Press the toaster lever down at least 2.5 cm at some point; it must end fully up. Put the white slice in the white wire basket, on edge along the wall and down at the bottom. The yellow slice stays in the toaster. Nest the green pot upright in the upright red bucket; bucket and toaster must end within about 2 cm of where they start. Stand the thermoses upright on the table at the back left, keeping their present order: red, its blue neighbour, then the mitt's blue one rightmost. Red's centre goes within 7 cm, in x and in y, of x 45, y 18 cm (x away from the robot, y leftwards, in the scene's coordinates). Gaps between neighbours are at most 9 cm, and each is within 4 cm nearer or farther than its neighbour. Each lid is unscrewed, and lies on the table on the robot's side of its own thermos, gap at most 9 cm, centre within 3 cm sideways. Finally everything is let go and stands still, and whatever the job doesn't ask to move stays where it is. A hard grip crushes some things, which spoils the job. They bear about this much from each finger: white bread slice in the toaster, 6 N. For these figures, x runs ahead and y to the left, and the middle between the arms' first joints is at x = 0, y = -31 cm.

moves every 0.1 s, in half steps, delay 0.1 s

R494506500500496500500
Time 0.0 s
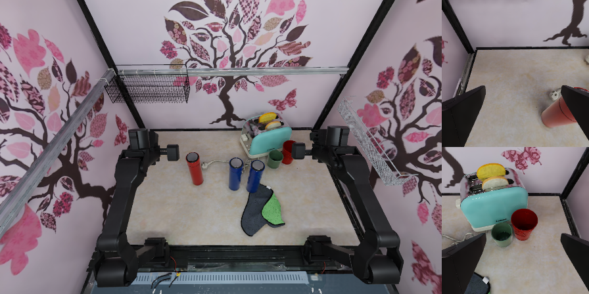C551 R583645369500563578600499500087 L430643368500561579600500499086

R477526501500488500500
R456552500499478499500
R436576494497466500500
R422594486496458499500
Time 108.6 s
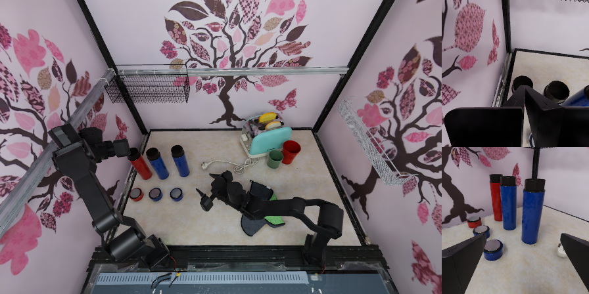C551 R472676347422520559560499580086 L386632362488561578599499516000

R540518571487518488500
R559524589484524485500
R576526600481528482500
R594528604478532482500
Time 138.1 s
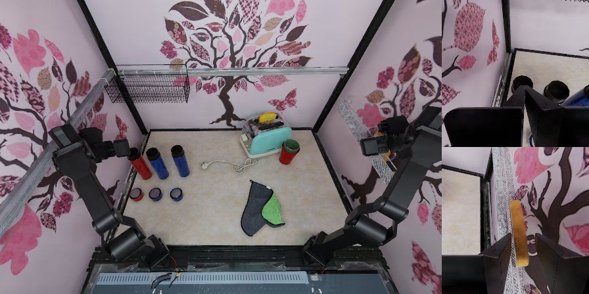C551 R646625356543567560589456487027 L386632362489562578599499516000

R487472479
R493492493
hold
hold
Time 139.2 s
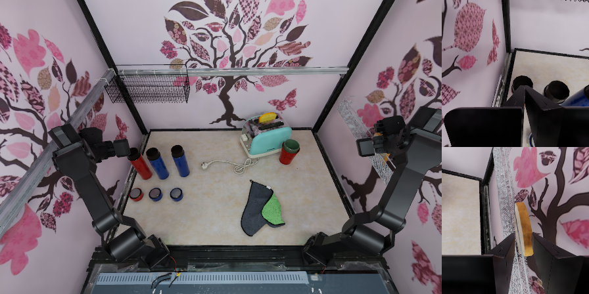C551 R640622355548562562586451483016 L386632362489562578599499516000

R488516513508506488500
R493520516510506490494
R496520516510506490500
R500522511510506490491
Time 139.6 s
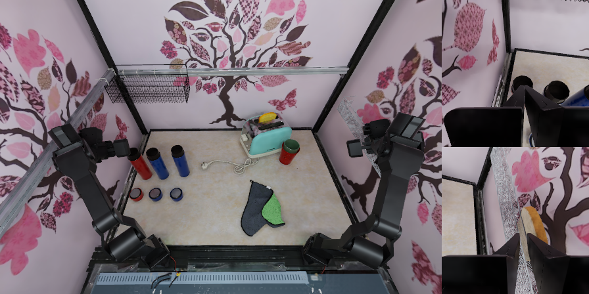C551 R637626358555554564581446477006 L386632362489562578599499516000

R503524508508506488500
R516514504510510493500
R526504505510512498500
R531496502511514500500
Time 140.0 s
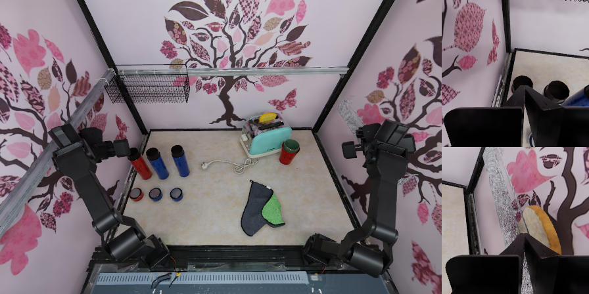C551 R640629360562546564576443468000 L386632362489562578599499516000

R530498504511516500500
R518500501506510500500
R520500502506510500500
R526498502508512500500
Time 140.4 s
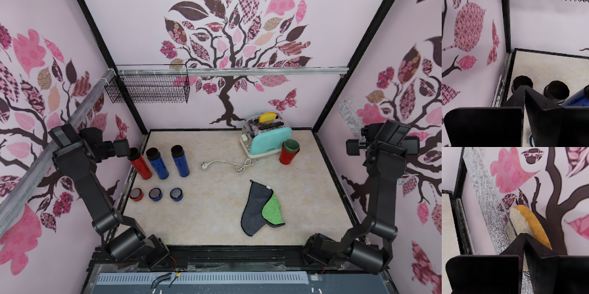C551 R645629360567543561572445459000 L386632362489562578599499516000

R530500504511514500500
R533500503511516500500
R518500501506510500500
R518498501506510500500
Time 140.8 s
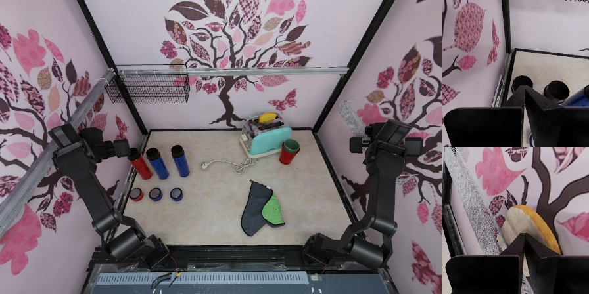C551 R650629361573538557568447449000 L386632362489562578599499516000

R526498502508512500500
R530498504511514500500
R530498504511516500500
R518498501507510498500
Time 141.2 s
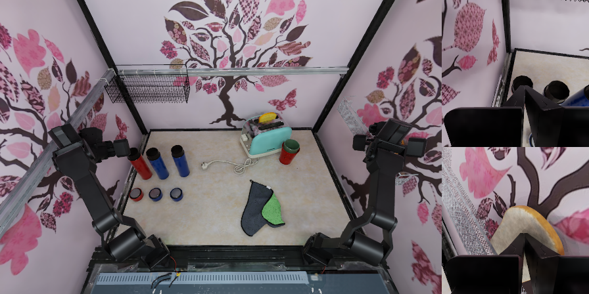C551 R656629361578535552562450439000 L386632362489562578599499516000

R513500501
R513500501
R486484492502494507514
R456468483502488513510
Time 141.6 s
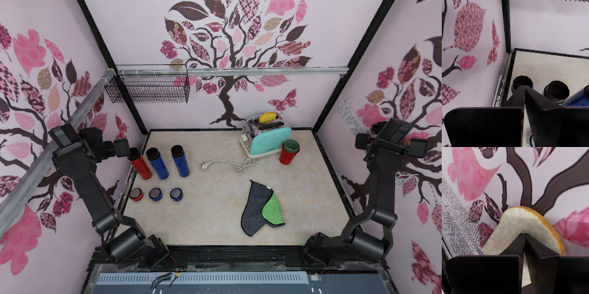C551 R657628361579535551562451438001 L386632362489562578599499516000

R439456477502486516519
R441456475503486517506
R443458476500486517515
R443456476500486517508
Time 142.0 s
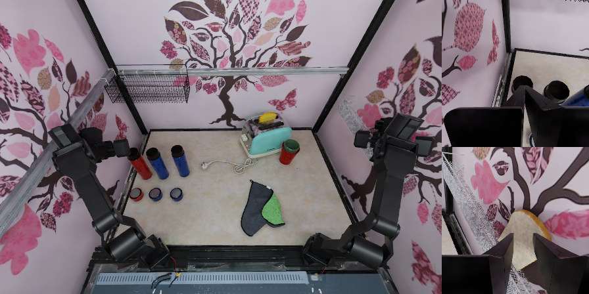C551 R645619357568542559573460444024 L386632362489562578599499516000

R443456473502488516515
R443456473503488517509
R466474484502492510506
R489490495
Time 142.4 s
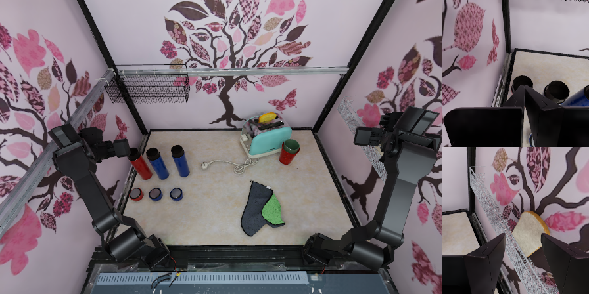C551 R634611352559548565581469449041 L386632362489562578599499516000

hold
hold
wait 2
L502500507501502501500
L505502527503506500500
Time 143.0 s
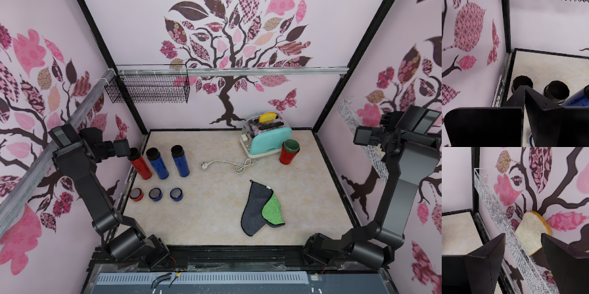C551 R635611352559548565580469449041 L386632362489561578599499515000

L513506556504512501500
L526512586507516501500
L542516612511522503500
L561522630511526503500
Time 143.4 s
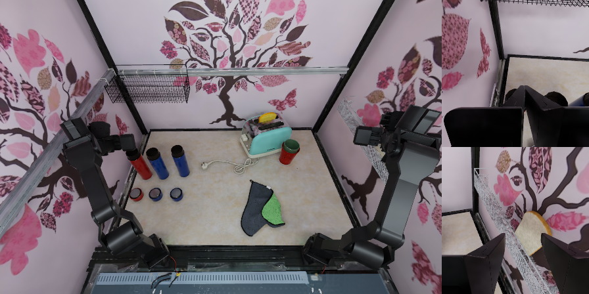C551 R635611352559548565580469449041 L391634378497557582600499504000

L586530645513530501500
L615534651516534501500
L645544652518536498500
L676552643517538497500
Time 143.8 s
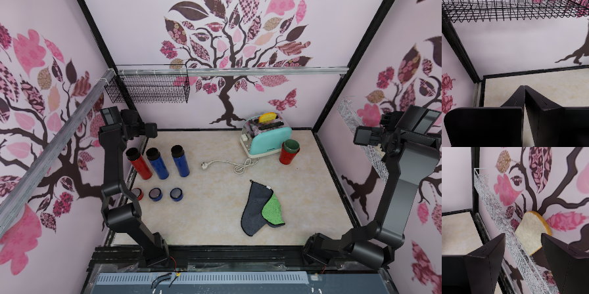C551 R635611352559548565580469449041 L409641404513550585599501484000

L701558625518538495500
L722564604517538494500
L735568578517538491500
L739572548515538490500
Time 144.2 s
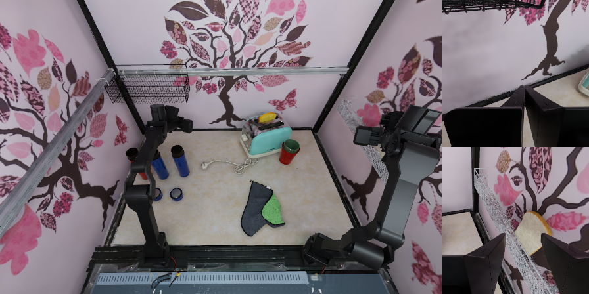C551 R635611352559548565580469449041 L450654428538539584591501458000

L735570520515536490500
L725566496512534490500
L702562477510530490500
L673556466508526491500
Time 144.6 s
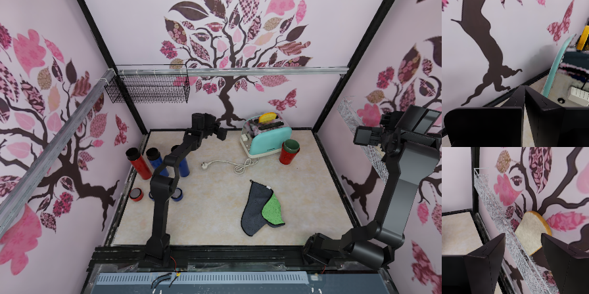C551 R635611352559548565580469449041 L497669430560529574578500437000

L636546464507520493500
L600534468504514493500
L556518479503508494500
L522506491
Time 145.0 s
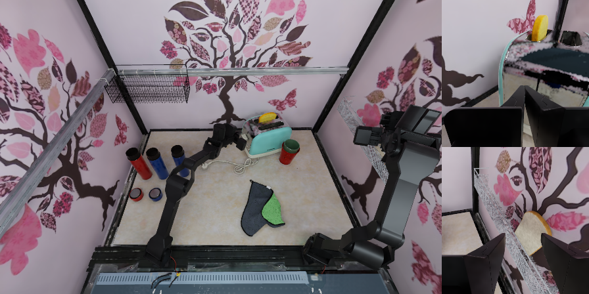C551 R635611352559548565580469449041 L522678423571522567569499427000

hold
hold
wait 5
L504510498
L506520500
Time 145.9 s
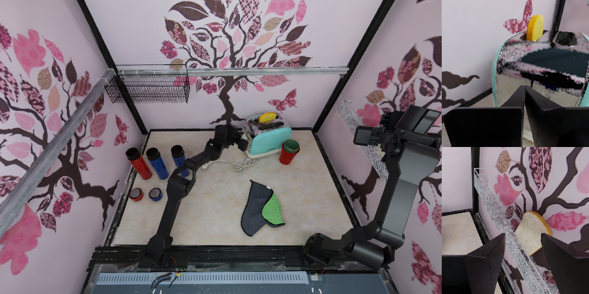C551 R635611352559548565580469449041 L524679423572521566568499427000

L508524500
L510524498
L506522500
L501524501
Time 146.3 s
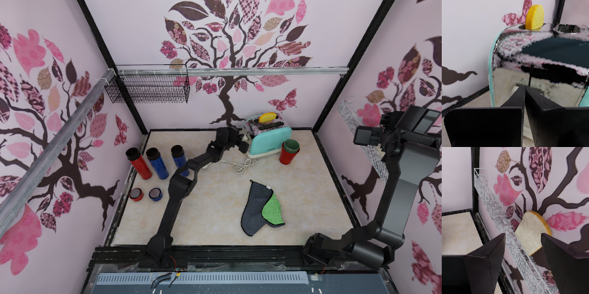C551 R635611352559548565580469449041 L525684423572522566568499427000

L500514500
L500518500
L500524500
L500526500
